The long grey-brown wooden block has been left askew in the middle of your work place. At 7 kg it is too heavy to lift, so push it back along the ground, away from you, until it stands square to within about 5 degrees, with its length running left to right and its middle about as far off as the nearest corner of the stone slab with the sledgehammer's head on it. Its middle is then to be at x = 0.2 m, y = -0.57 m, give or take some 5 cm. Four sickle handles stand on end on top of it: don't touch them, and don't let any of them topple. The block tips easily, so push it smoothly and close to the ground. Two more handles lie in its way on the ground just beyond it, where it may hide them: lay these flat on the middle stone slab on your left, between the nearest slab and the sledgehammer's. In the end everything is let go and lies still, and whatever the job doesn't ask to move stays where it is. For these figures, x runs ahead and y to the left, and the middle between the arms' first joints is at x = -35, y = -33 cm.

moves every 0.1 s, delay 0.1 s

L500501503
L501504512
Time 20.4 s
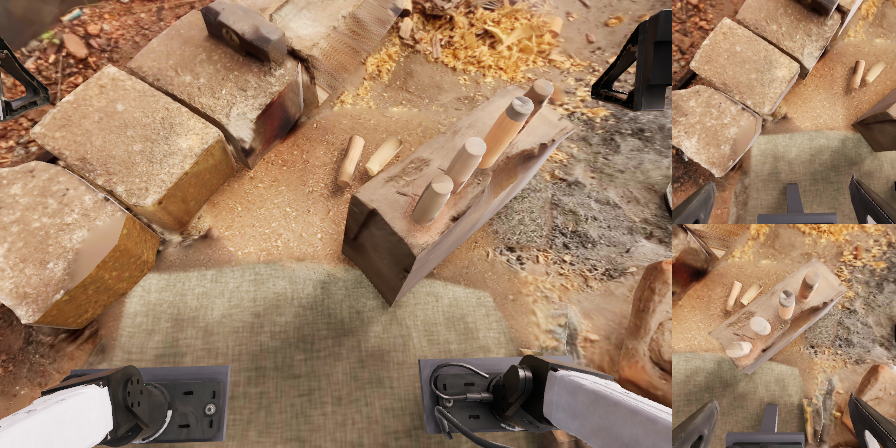C569 R566564311500589546600499502092 L421563309500588548600500499092

L503509525500502500500
L506516540
L510524551499503500500
L515532560499503500500
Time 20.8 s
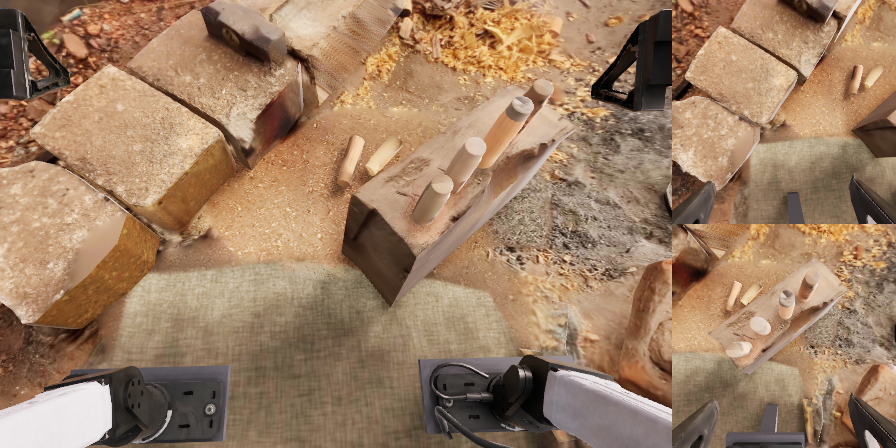C569 R566564311500589546600499502092 L423566318502587549600500495092

L522540567499503500500
L530549570499503500500
L539559570499504500500
L547569567498504500500
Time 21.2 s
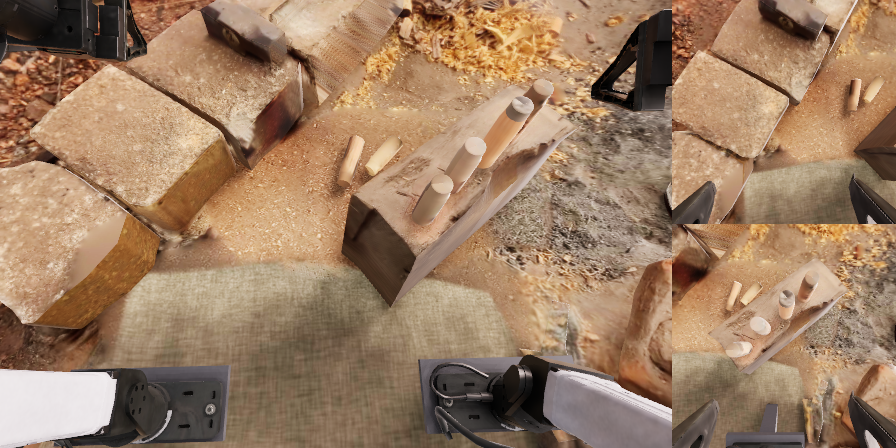C569 R566564311500589546600499502092 L431580343505586550599501488092

L556578561498504500500
L563586554498503500500
L568592543498503500500
L570596532498503500500
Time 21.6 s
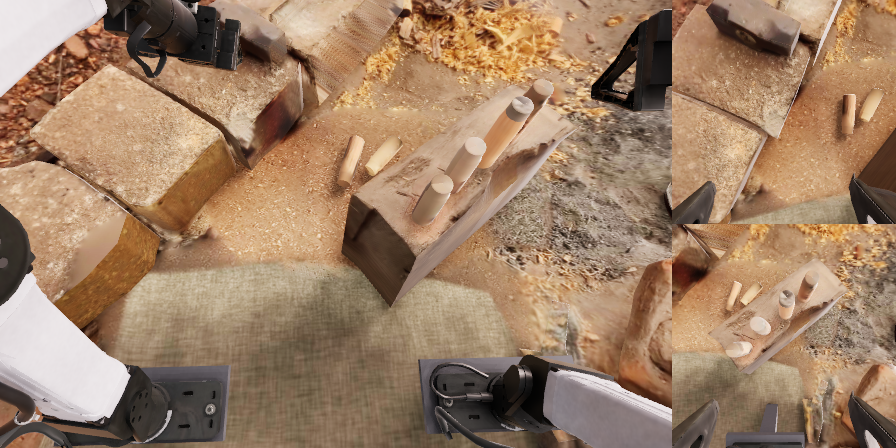C569 R566564311500589546600499502092 L452606365510586550598500480092

L571598520498503500500
L569598509499503500500
L565596498499502501500
L559592488499502501500
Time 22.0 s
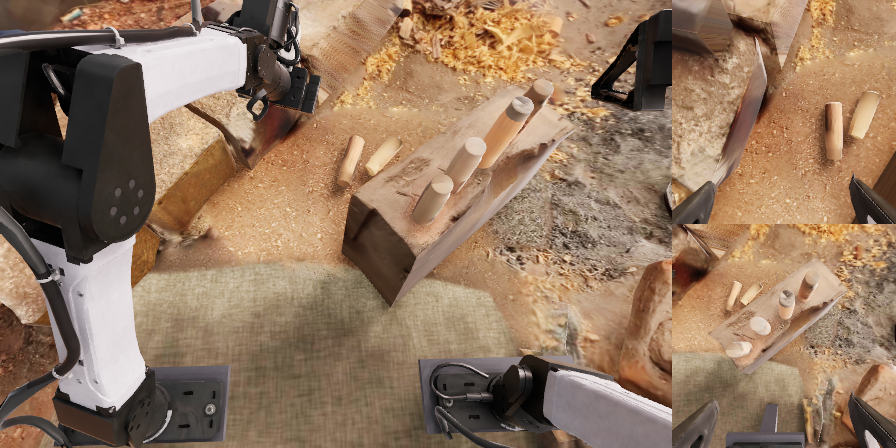C569 R566564311500589546600499502092 L478639373515585550596500472092

L552586482499502501500
L543577478499501500500
L534567477499500500500
L525555478499500501500
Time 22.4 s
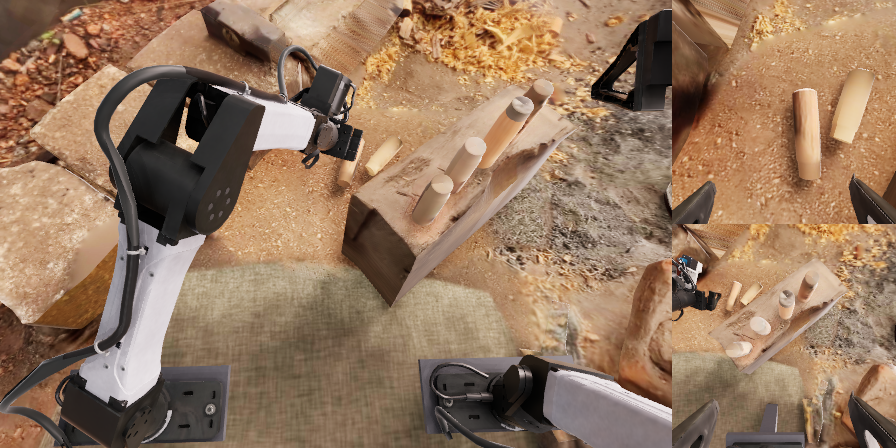C569 R566564311500589546600499502092 L497667367518585549594500466092

L518541483
L510527489
L504513496
L501505501
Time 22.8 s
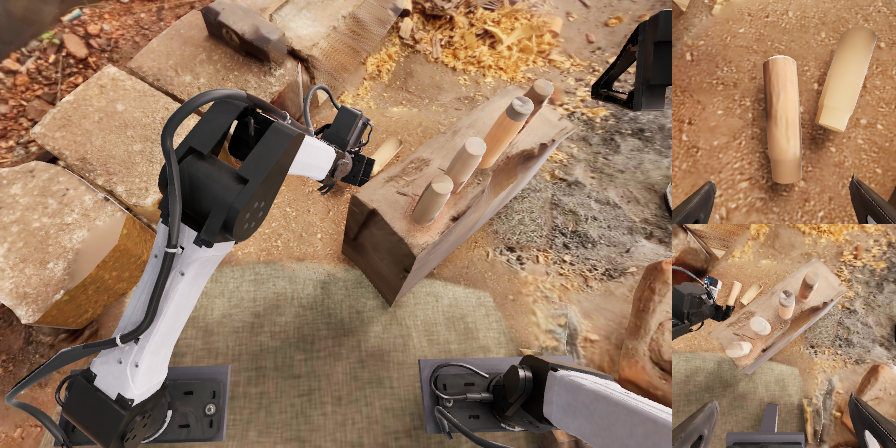C569 R566564311500589546600499502092 L503680361518586547594500465092

L500503502
L501503502
L501503501
L501503501
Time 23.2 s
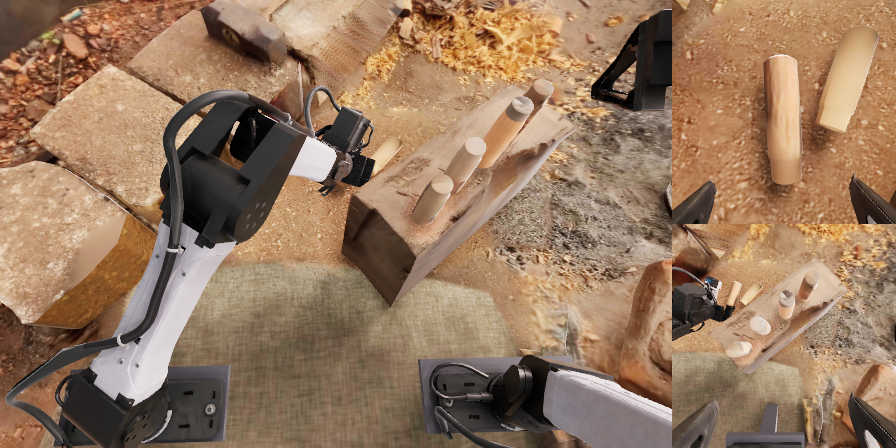C569 R566564311500589546600499502092 L503680361518586548594500466092

L501503501
L501502501
L502500501
L502498502
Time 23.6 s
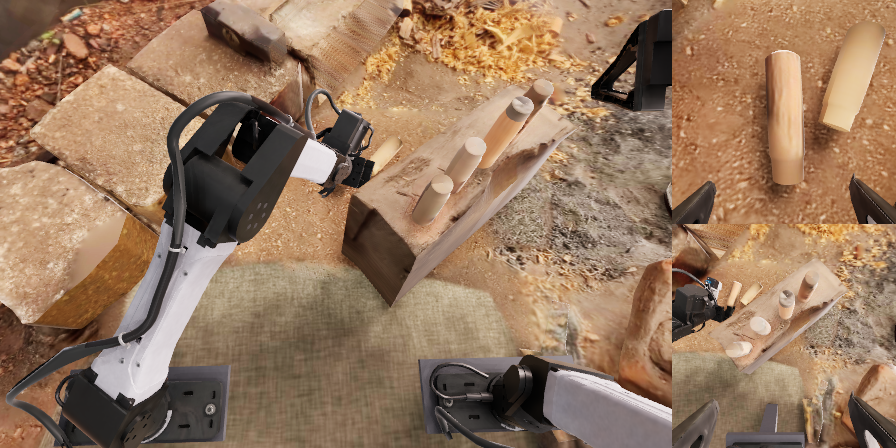C569 R566564311500589546600499502092 L503682361517586548594501467092

L502497503
L501498502
L501498502
L501498502
L504510506501499499486
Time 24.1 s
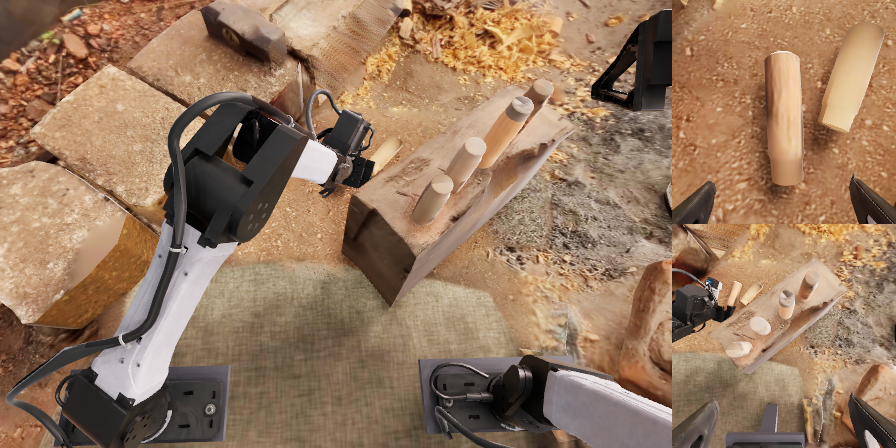C569 R566564311500589546600499502092 L503681361517586548594501467092

L506520509501499499485
L504522507500498500493
L502523504
L502517506
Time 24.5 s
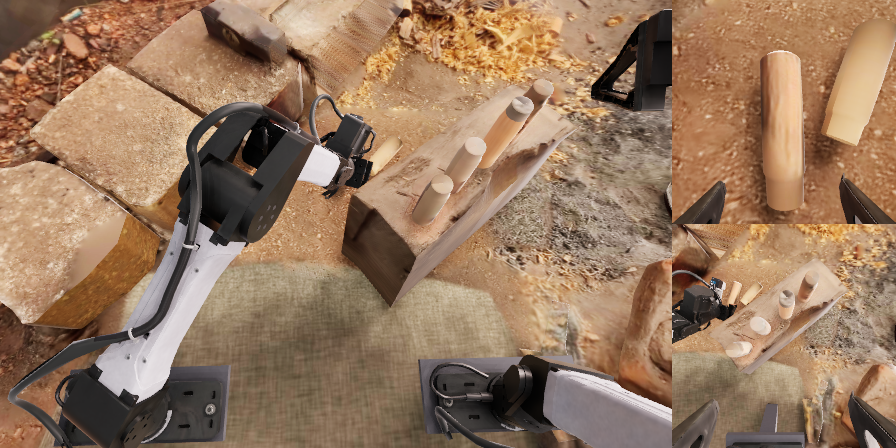C569 R566564311500589546600499502092 L504687363517585549595500468077

L503514507
L501513505
L500511503
L499510502
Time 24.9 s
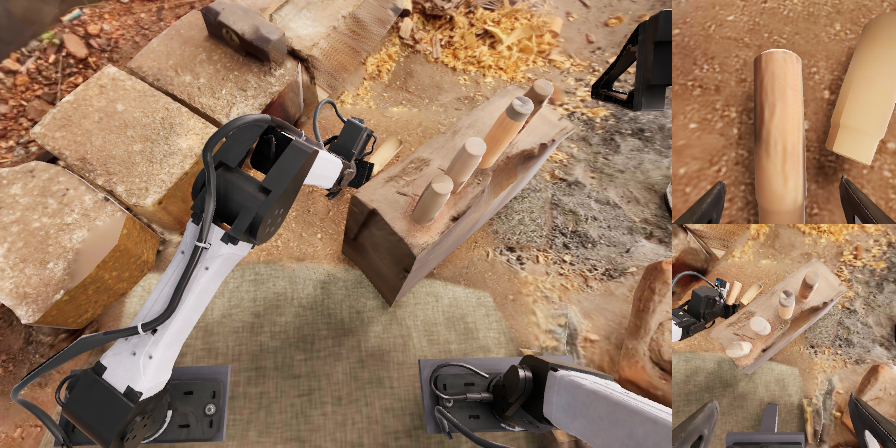C569 R566564311500589546600499502092 L506692365517585550595500468077

L499509502
L498510502
L498510502
L497509502
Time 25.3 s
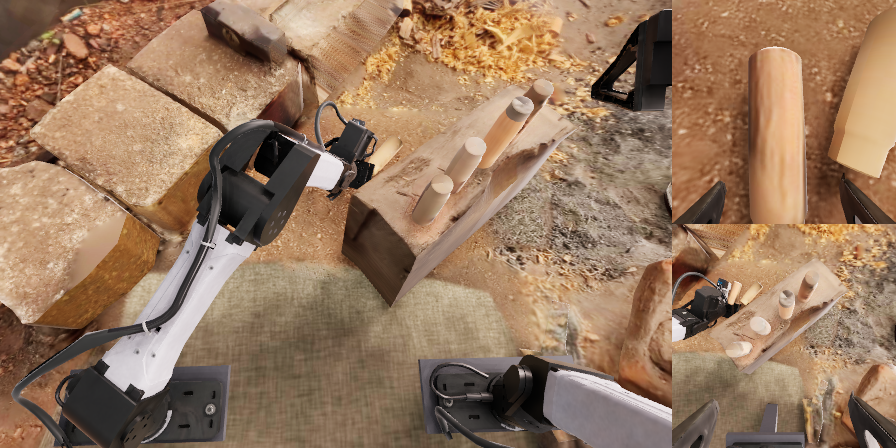C569 R566564311500589546600499502092 L507695366517585550595500468077

L497506501
L497504500
L496502500
L496502500
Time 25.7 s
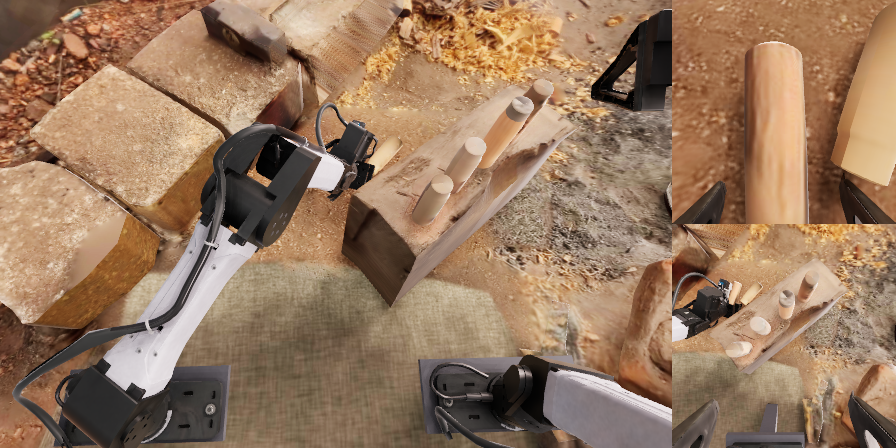C569 R566564311500589546600499502092 L507696367517585550595500468077

L496502500
L496502499
L497502500
L498502499
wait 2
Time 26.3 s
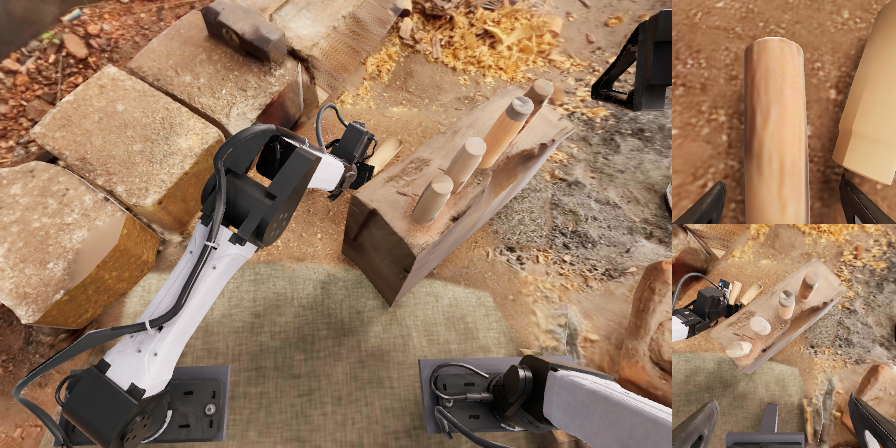C569 R566564311500589546600499502092 L506697366517585550595500468077

hold
L500500500500500500460
L500500500500500500460
L500500500500500500460
L500500500500500500460
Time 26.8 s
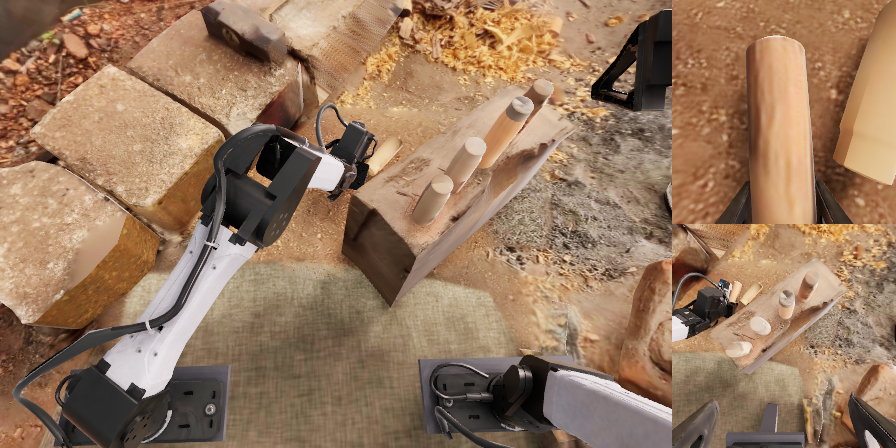C569 R566564311500589546600499502092 L506697366516585550595500468040

L500500500500500500461
L500500500500500500461
hold
L498486499
L495473498501499500490
L484453495501496500490
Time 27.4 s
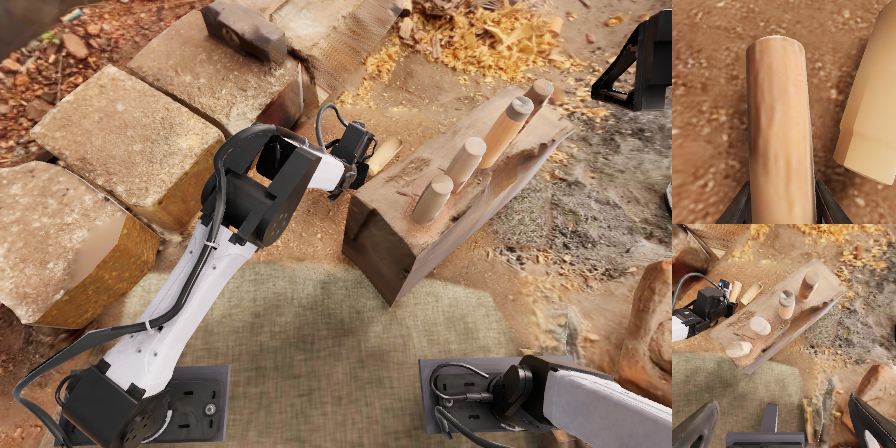C569 R566564311500589546600499502092 L506697366516586549595501468040

L476434497503494499490
L469420505506490497490
L479430515508491496490
L475432514508490496490
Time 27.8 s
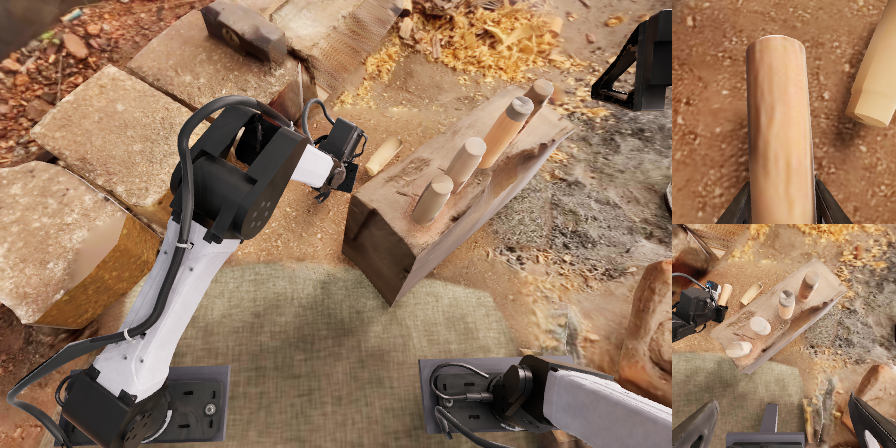C569 R566564311500589546600499502092 L498686361512587547596502472040

L465438505506489498490
L454436500505487498490
L447432505507486498490
L444432506507485498490
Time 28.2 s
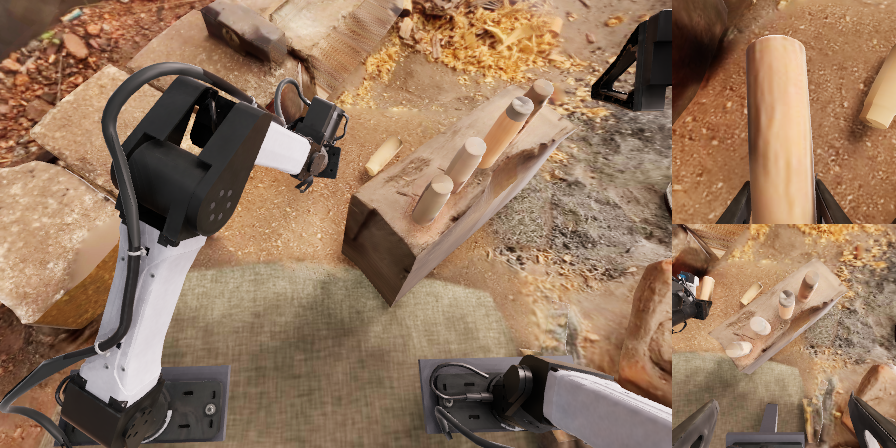C569 R566564311500589546600499502092 L486671361508586550598501482040

L449442504506486499490
L455452501505488499490
L459459499504489499490
L471468499504492499490
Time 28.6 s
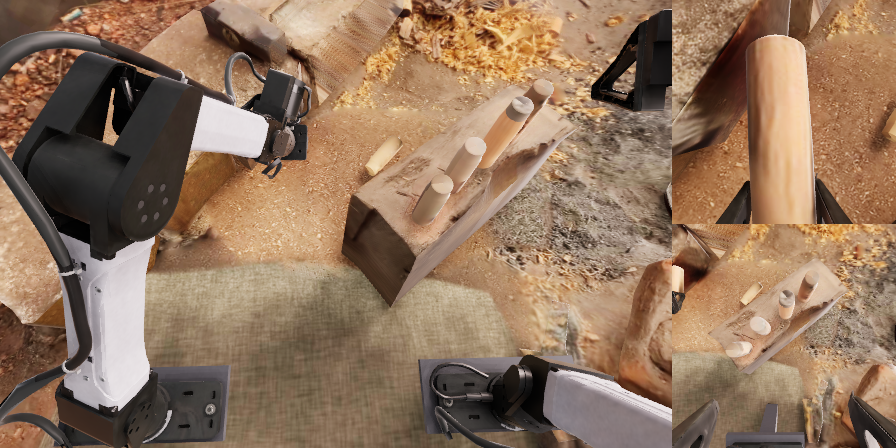C569 R566564311500589546600499502092 L470658362501585553600501496040

L470468501504492499490
L466467500504492499490
L459464499504490499490
L469467501505492499490
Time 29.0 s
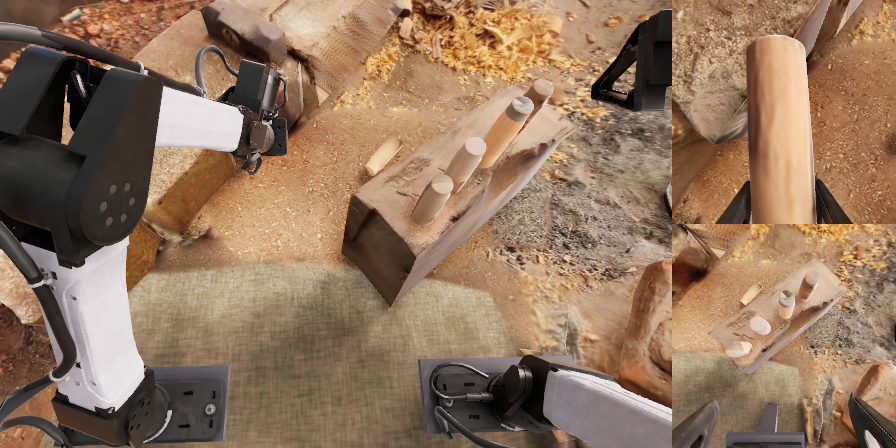C569 R566564311500589546600499502092 L460654361496585552600502504040

L469468501505493499490
L466470499504492499490
L458470498504491499490
L468472500504493499490
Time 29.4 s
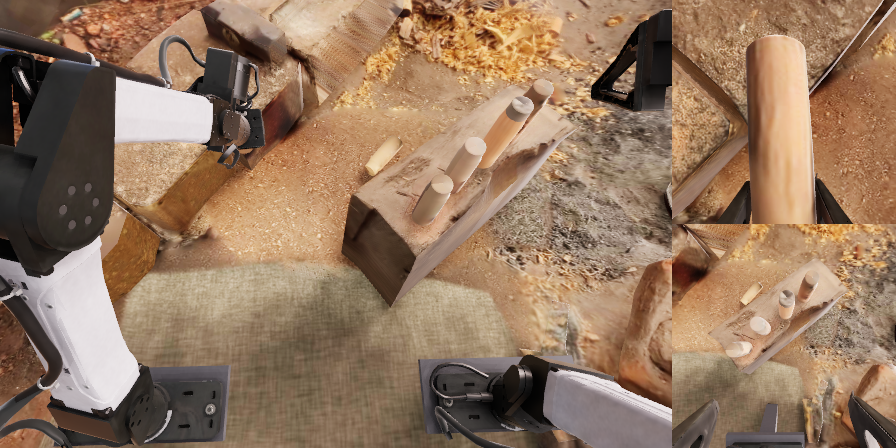C569 R566564311500589546600499502092 L449649361492585552599502513040

L469473499504493499490
L467474499504493499490
L461473499504492499490
L468475499504494499490
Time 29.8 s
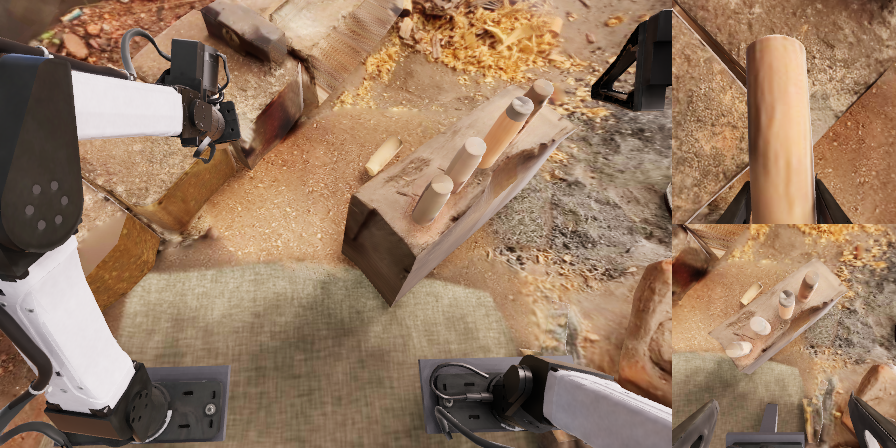C569 R566564311500589546600499502092 L437646362487585551598501522040

L469476500504495499490
L468477500504495499490
L462476501504494499490
L470474503505495500490
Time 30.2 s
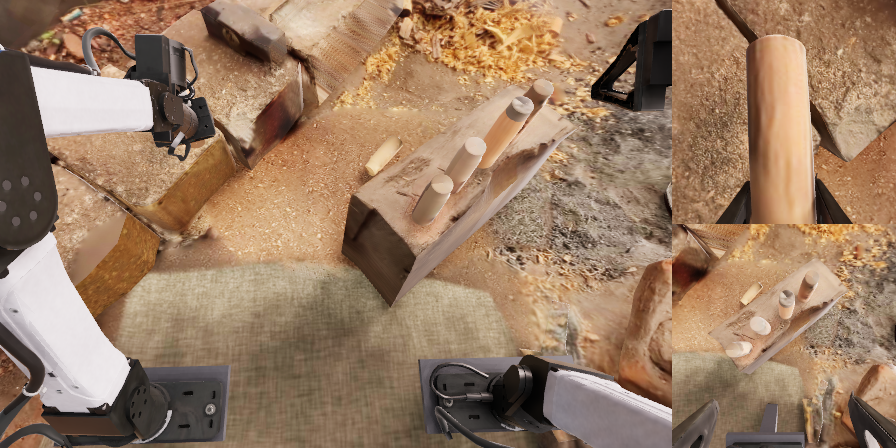C569 R566564311500589546600499502092 L426645361483586549595501530040

L470473506506495500490
L467472509506495500490
L460472511506494500490
L468473512507495500490
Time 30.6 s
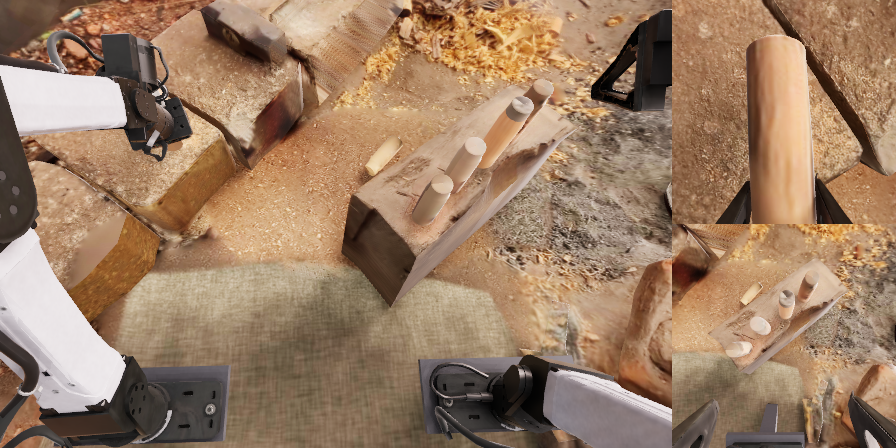C569 R566564311500589546600499502092 L414645360479586546592502538040

L469480511506496500490
L467486509504496500490
L462490510504495500490
L469494506502496500490
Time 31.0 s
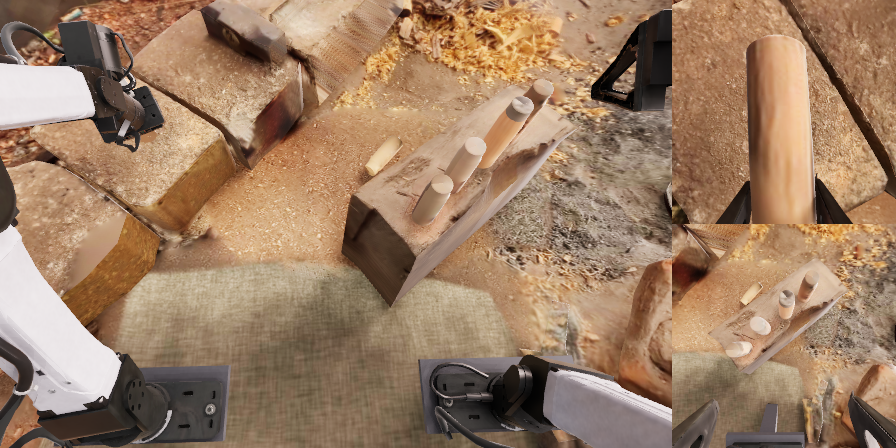C569 R566564311500589546600499502092 L403641362476585547589501545040

L470500505501496500490
L468502507501496500490
L462504509502495500490
L470501505502496500490
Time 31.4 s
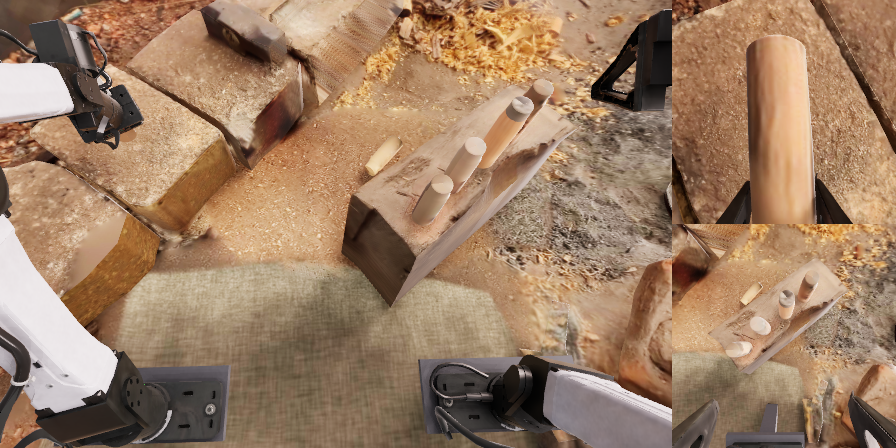C569 R566564311500589546600499502092 L392644363472585545586501551040

L472504505502496500490
L474506508502497500490
L474508509502497500490
L476506506502497500490
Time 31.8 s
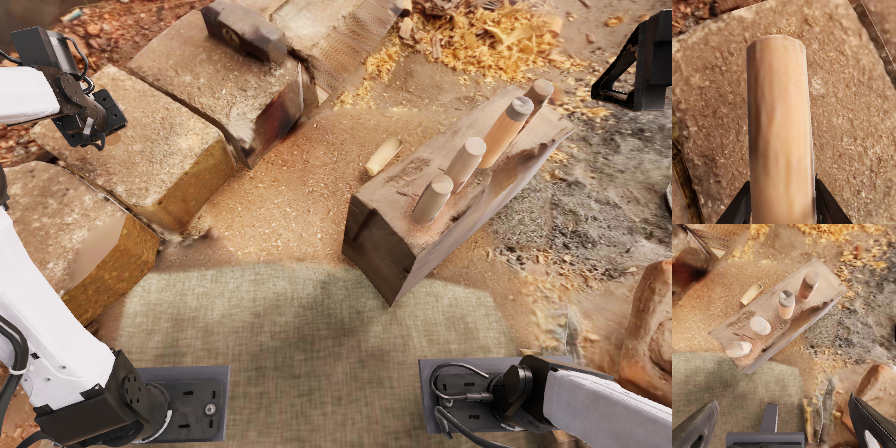C569 R566564311500589546600499502092 L382648363470586542582501557040

L482504506503498500490
L487501508503499500490
L489501509503500500490
L490500509504500501490
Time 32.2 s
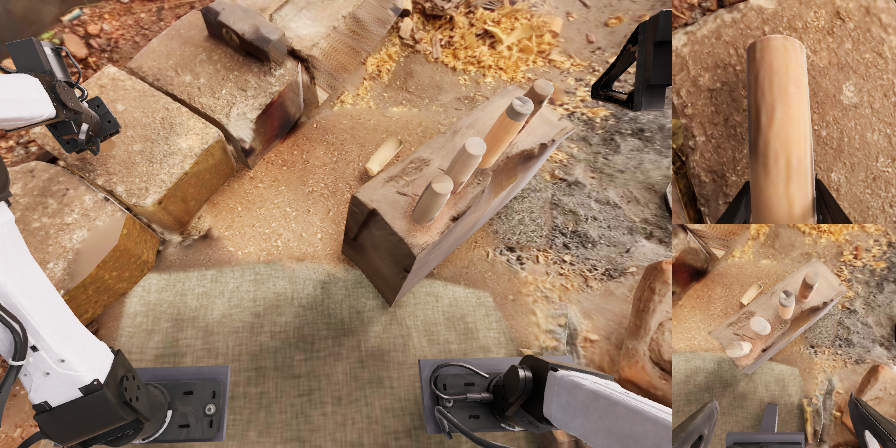C569 R566564311500589546600499502092 L377653363469587539580502560040

L491499508504500501490
L492499507503500501490
L493499507503501501490
L493499507504501501490
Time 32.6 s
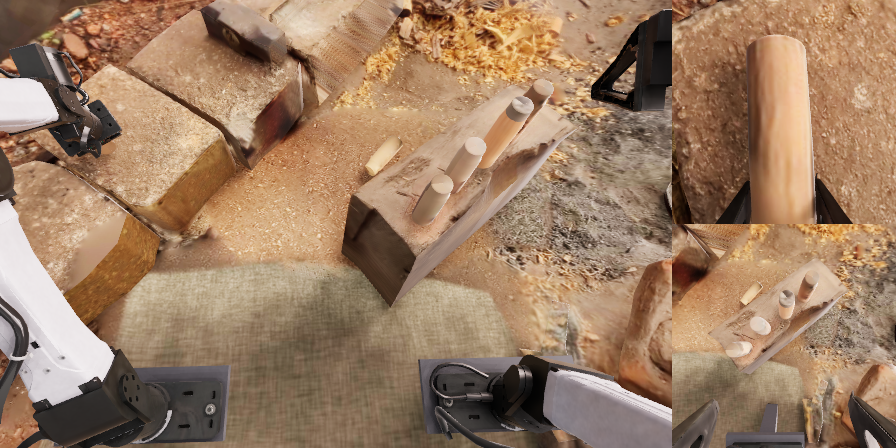C569 R566564311500589546600499502092 L376656363469587539580502560040

L493499507504501501490
L495498505
L496497504
L496497504
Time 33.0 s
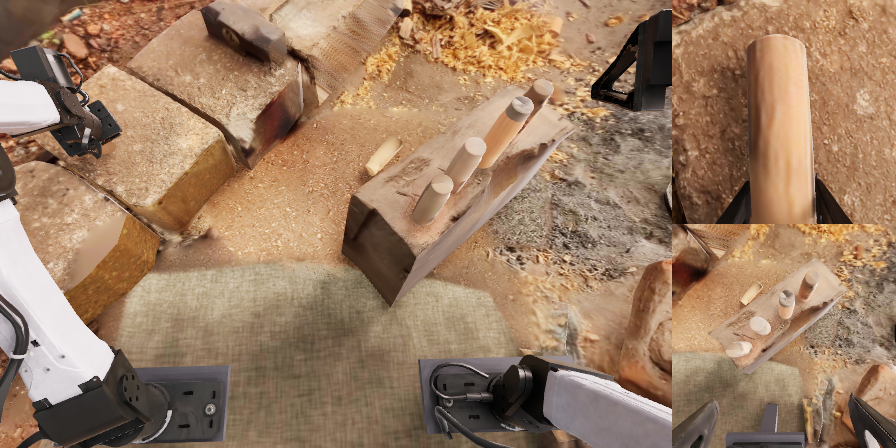C569 R566564311500589546600499502092 L375657364468586540580501560040

L496497504
L496497504
L497497503
L497497503
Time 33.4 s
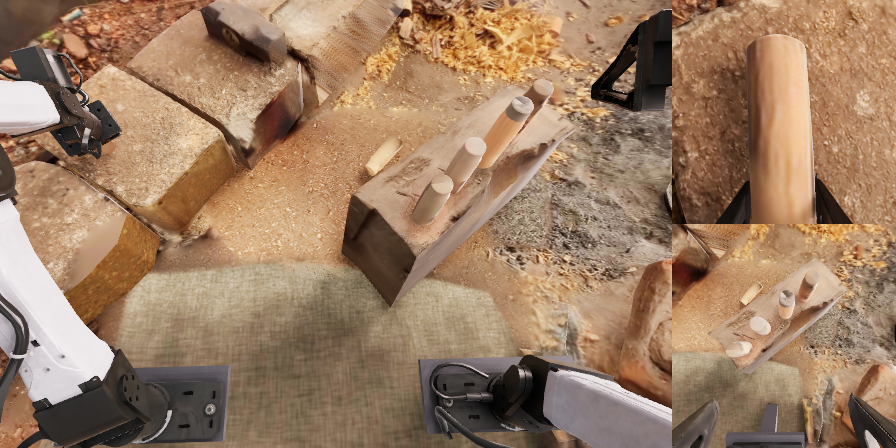C569 R566564311500589546600499502092 L375657364468586541580501560040

L496497503
L497498501
L500497502
L500497502
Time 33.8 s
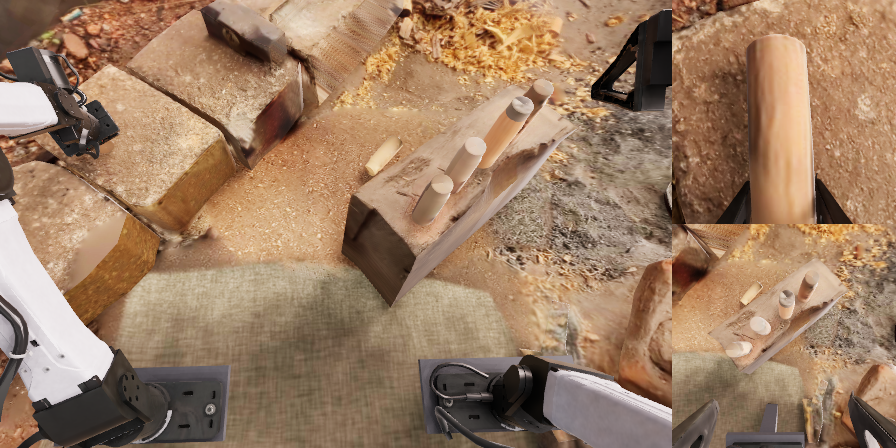C569 R566564311500589546600499502092 L374657365469585542580500560040

L501498502
L501498502
L502498501
L502499501
L501499501
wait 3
L500499500500500500539
L500499500500500500539
L500499500500500500531
hold
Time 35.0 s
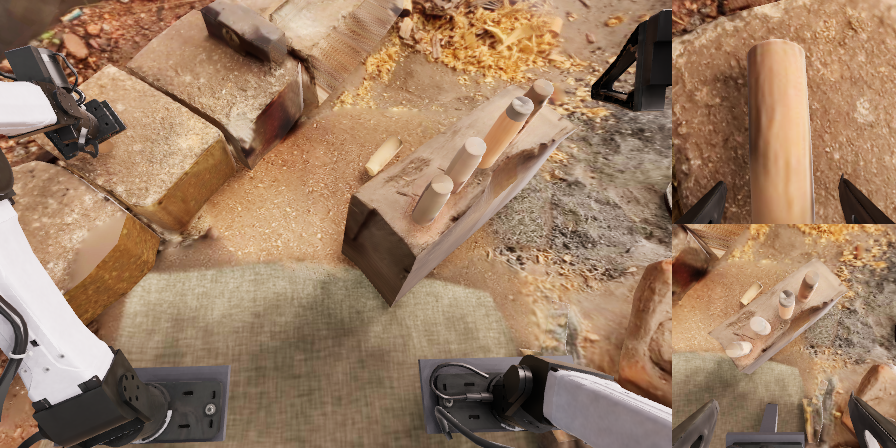C569 R566564311500589546600499502092 L373656365468585542580500560077

hold
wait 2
L504485499
L508471498500502500500
L524456498502508501500
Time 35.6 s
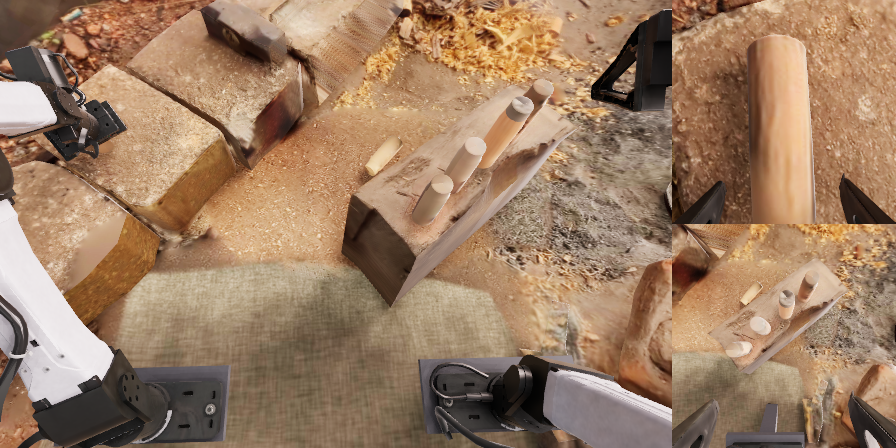C569 R566564311500589546600499502092 L374657364469586541580501560077

L541441503505514502500
L553452501505518501500
L555473498502518500500
L551492493500516499500
